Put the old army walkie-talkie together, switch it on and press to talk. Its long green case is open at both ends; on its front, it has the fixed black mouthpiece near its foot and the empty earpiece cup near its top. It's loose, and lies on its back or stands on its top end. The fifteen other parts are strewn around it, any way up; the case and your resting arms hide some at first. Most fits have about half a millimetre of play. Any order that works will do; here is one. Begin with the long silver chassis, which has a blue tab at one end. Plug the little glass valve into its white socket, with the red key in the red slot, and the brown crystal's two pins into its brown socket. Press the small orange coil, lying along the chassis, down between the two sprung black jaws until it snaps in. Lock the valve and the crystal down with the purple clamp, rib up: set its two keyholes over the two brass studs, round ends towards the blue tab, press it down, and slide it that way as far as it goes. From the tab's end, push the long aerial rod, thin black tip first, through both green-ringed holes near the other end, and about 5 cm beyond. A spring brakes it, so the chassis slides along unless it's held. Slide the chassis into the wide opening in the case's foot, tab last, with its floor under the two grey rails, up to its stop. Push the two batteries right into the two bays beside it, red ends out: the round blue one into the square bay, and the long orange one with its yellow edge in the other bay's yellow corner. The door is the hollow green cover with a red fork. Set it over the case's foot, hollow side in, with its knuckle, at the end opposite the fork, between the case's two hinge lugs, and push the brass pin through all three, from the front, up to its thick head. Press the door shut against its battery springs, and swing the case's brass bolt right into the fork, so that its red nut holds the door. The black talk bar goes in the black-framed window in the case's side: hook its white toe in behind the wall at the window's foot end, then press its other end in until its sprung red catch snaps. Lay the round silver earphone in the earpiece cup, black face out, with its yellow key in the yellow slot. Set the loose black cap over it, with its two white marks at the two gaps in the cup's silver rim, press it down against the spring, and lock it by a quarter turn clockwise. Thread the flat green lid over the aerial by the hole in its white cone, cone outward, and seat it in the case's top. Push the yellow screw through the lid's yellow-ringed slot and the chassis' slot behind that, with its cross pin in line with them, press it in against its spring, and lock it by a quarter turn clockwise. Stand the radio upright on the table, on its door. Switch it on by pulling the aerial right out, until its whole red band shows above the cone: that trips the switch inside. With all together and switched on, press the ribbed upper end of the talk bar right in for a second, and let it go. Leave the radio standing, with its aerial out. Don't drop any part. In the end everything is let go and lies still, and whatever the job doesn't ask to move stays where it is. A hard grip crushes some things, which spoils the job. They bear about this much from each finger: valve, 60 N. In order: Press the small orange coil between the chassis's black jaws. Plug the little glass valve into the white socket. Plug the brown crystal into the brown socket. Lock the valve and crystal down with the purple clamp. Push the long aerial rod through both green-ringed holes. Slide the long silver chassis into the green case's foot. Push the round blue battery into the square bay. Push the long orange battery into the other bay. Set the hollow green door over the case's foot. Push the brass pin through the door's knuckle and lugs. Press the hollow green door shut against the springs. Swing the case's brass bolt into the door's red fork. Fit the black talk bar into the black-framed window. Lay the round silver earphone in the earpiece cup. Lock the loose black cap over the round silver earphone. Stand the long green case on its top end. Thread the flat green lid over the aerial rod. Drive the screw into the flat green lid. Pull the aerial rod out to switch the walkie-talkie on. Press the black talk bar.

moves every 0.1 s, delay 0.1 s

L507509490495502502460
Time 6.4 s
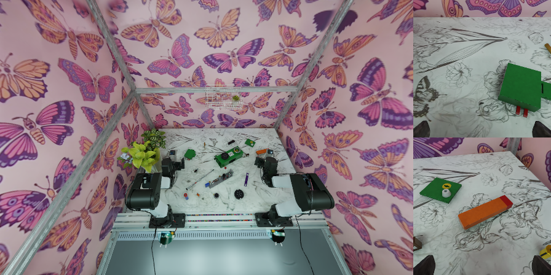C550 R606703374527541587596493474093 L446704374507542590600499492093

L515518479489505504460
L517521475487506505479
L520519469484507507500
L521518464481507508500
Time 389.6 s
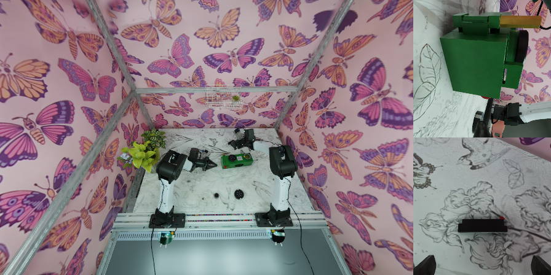C550 R559710416463570561584497554091 L518710362596526500526404499000

R500504499
R500502499
hold
hold
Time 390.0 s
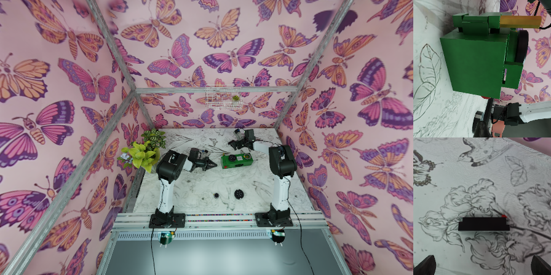C550 R559711416462570560584498555091 L518710362596526500526404499000

hold
R496507506
R492512511
R491512512
R490506514501499500500
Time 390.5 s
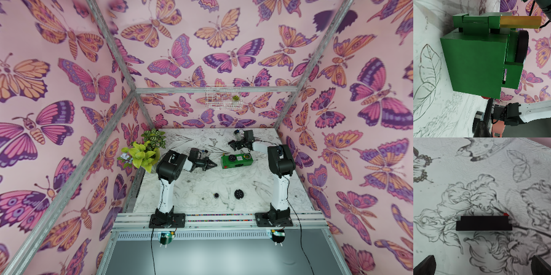C550 R558717417462572558584500555091 L518710362596526500526404499000

R491498516503500500500
R490494517504500501500
R490496513503500500500
R490498510
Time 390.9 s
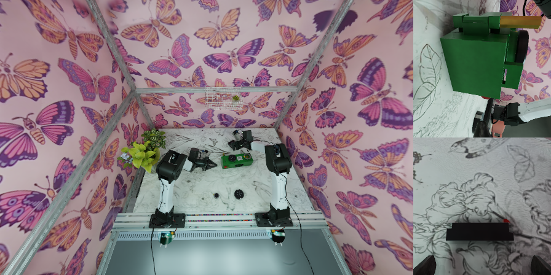C550 R558719420462571559584499555091 L518710362596526500526404499000

R489498510
R489497511
R489497511
R490496510
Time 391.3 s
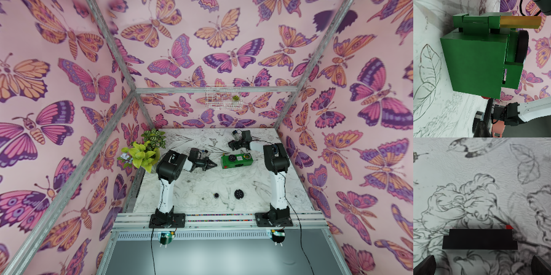C550 R556721421462572558583499555091 L518710362596526500526404499000

R492495508
R493494507
R494494506
R493494506
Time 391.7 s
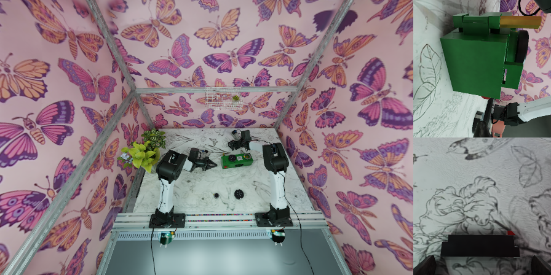C550 R556721422462571559583499555091 L518710362596526500526404499000

R493494505
R493494505
R495494504
R498496503
R501499501
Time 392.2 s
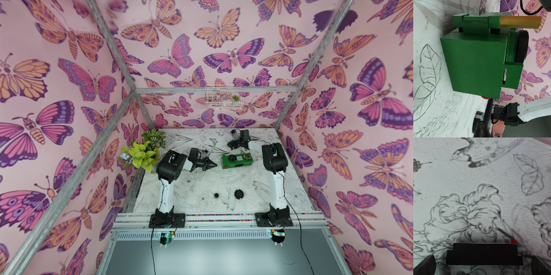C550 R554720423462570560583498556091 L518710362596526500526404499000

R501501500
hold
hold
hold
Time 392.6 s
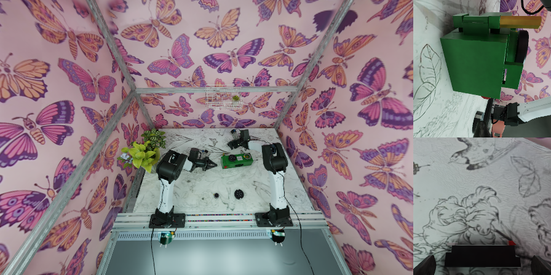C550 R554719424462570560584498555091 L518710362596526500526404499000

R502501500500500500460
R503501500500500500460
R503500500500500500460
R503500500500500500460
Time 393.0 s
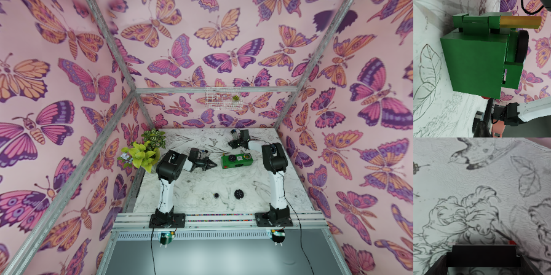C550 R554720424462570560584498555068 L518710362596526500526404499000

R502501500500500500460
R503500500500500500460
R503500500
R502500500
hold
R500485493500501500490 L501490500507503502540
R499470486501503500490 L502481500513506505540
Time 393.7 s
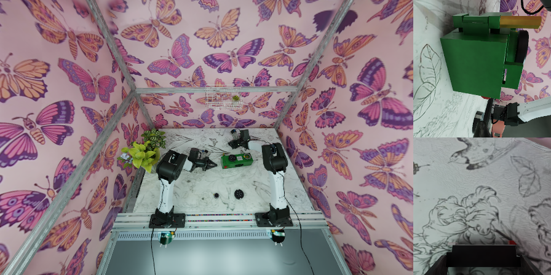C550 R554720424462570560584498555068 L517710362596527500527404498014

R501459478502506500490 L502478501517508506540
R503448473503509500490 L502482503518509507517
R501443476505509501490 L501495498514508507509
R501445475506510501490 L500505495511508509500
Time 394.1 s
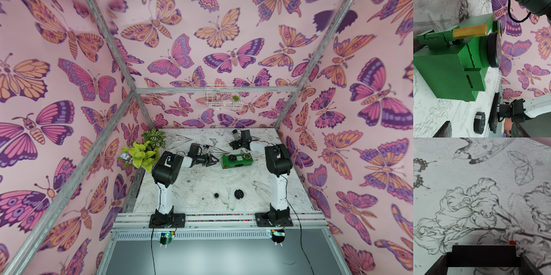C550 R555711416467571563587497550068 L518700365595531499530407477055

R503452471504511501490 L500506494511508509500
R504458468503512501490 L501502497513508508500
R505461465504513501490 L502499498515509507500
R506464462504514502490 L502499498515509507500
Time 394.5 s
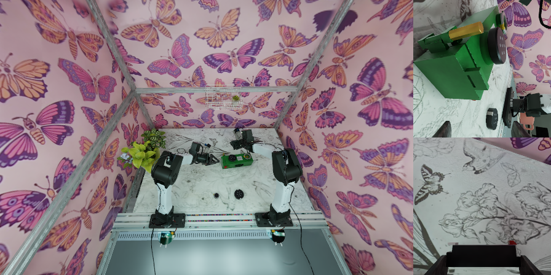C550 R556699407472568567591496541068 L518701365592538497535413465055

R507468463504514502490 L502499498514509507500
R507472463505515502490 L501499497514509507500
R508477460506516502490 L501498497515509507500
R509482459506517502490 L501498498514508507500
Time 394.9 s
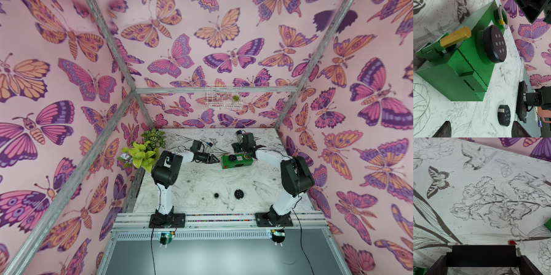C550 R556694394480567571595496531068 L518700365590544496536421450055

R509482460507518502490 L501497498514508506500
R510482462509519502490 L501497499514508506500
R511483461509519503490 L501497499515509507500
R513485460509520503490 L502497499515509507500
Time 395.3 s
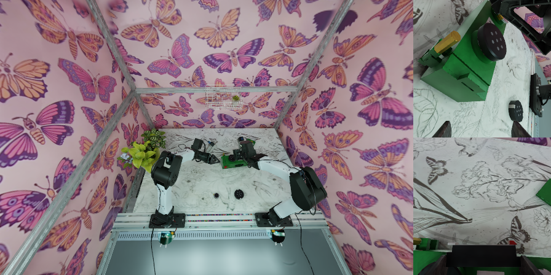C550 R557693381488566574598495520068 L519700366587549497537430439055

R514485460509521503490 L502496499515509507500
R515487459509521503490 L501496499515509507500
R516495457507521502490 L501496500516509507500
R519501456506522501490 L501496500517510507500
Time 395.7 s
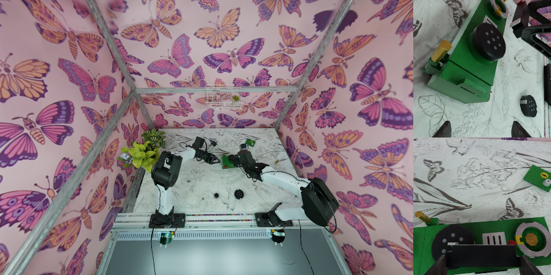C550 R557690366499560580600497504068 L519699367583555498535444425055

R519503465505520501490 L501496499514509506500
R520513470505518500490 L501496500516509507500
R520521473506517500490 L501495500517510508500
R518518479505514500490 L501495500514508506500
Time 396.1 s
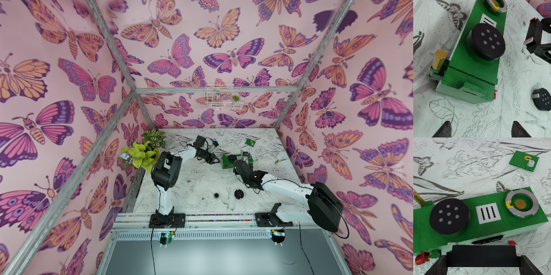C550 R558694356508559581600497492068 L519698367580560500533456416055

R513521489505511500490 L502494501515508506500
R511522498506509501490 L501496500514508506500
R508527499505507500490 L501496500514508507500
R506522502505505501490 L501495501513508506500
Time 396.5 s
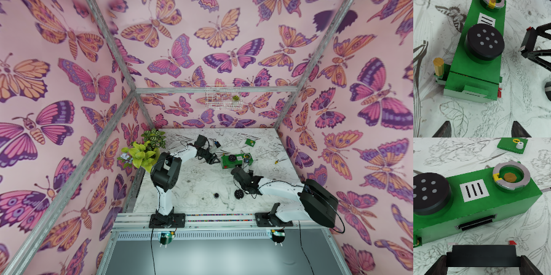C550 R562706351516559579599495484068 L520697368576564504528473408055

R502512506507504502490 L501494501512507506500
R502507507507503502490 L501495501511507505500
R503505507506503501490 L501495500509506504500
R505503506506503501490 L502496499508505504500
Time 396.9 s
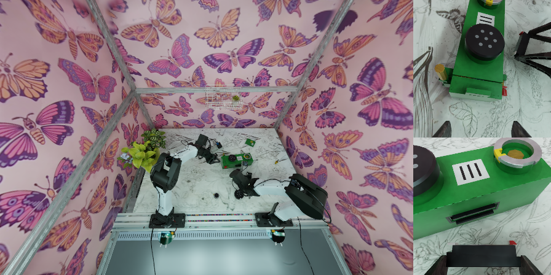C550 R561712352515558580599497483068 L520696369574567507524484404055

R505501504505503500490 L501496499506504503500
R507500506504503499490 L502495499507505503500
R507499508504503498490 L502494500509506504500
R507499509503503498490 L502494500511507505500
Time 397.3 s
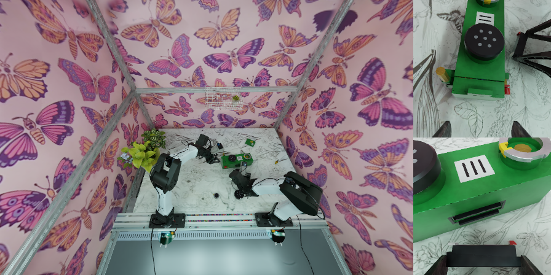C550 R560714353515557581598499483068 L520696369572569510521492403055

R506498509503502498490 L502493500511507505500
R505495507503502499490 L502494500507505503500
R503494505503501499490 L501495500504503502500
R503494504503501499490 L501497499502502501500
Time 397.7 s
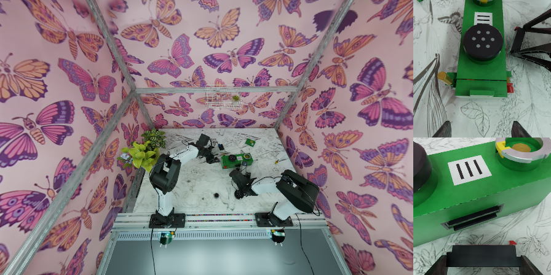C550 R561715355516556581598498482068 L520695369570570512517500401055

R503494503503501499490 L501497499
R503495503 L502497498
R504496502 L502497498
R504496502 L502497498
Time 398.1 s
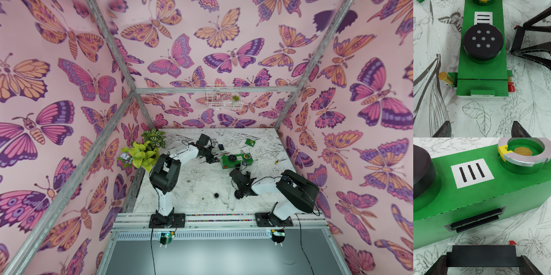C550 R560714355515556582598499482068 L520695369570570512516501401055

R505497501 L501498499
R504497501
R503498500
R502499499
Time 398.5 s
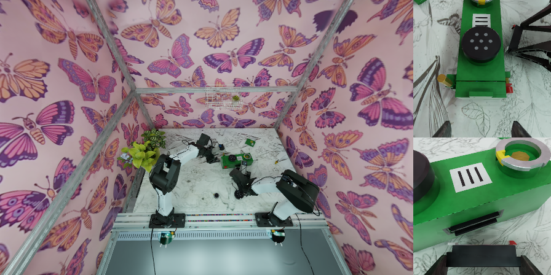C550 R561714356517554582598498481068 L520694369570570512515501401055

hold
hold
hold
hold
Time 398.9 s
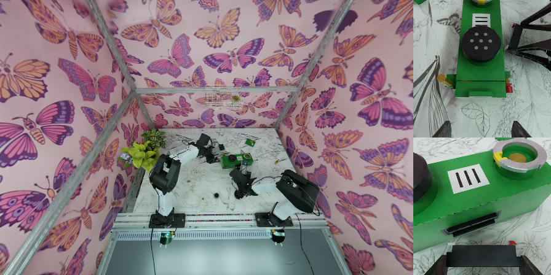C550 R562714355517554582598497481068 L520694369570570512515501401055

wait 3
L507507502
L513513503
L514514503
L514519505
L511524506498498502500
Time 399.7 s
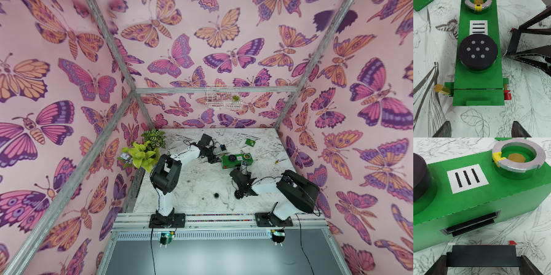C550 R562714355517554582598498481068 L524694369571569512513503401055

L510524507497498502500
L509522505497498502500
L508520505
L507519505
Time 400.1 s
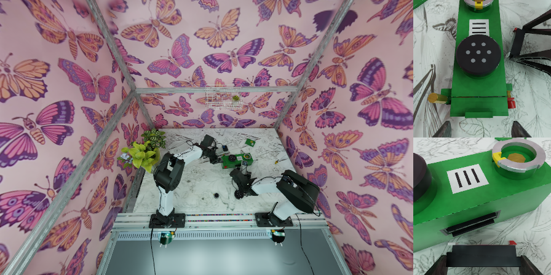C550 R562714355517554582598498481068 L527697369570570512514503401055

L507520505
L508521504
L506520503
L505518503
